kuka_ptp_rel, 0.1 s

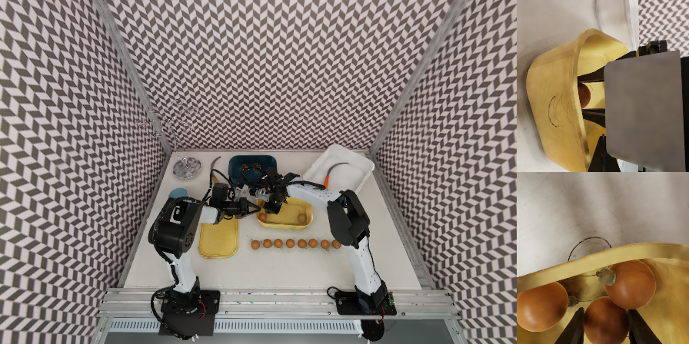R joints 40 128 102 -49 -7 -29, 362 23 33, 10 25 -96, 94 -35 0, 35. L joints -13 106 43 24 60 -41, 336 74 76, 16 -94 -32, -17 -34 92, 0. Camera -111 64 882, 63 1 -78, 1 -100 0

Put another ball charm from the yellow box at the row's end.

R: PTP_REL {A1 -0.23, A2 -1.16, A3 0.53, A4 -1.53, A5 -0.06, A6 -0.22}
R: GRIP(29.3)
L: PTP_REL {A1 -0.05, A2 -0.10, A3 -0.23, A4 0.39, A5 -0.17, A6 -0.29}
